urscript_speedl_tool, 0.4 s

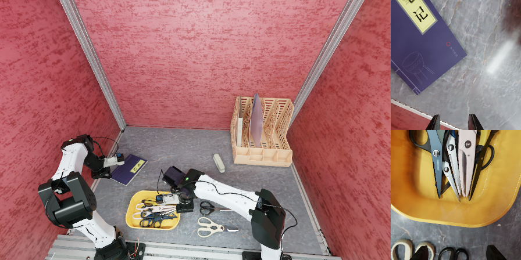R -61 749 267, -20 98 4, -14 -7 99, 55. L -427 733 400, 16 99 6, 45 -1 -89, 29. Camera 862, 0 72 69, 100 0 0

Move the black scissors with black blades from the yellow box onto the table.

speedl(in_tool([0.110, -0.043, 0.062, -0.02, 0.13, 0.01]), a=5) # right
rq_move(102) # right
speedl(in_tool([0.000, 0.000, 0.000, 0.00, 0.00, 0.00]), a=5) # left
rq_move(173) # left
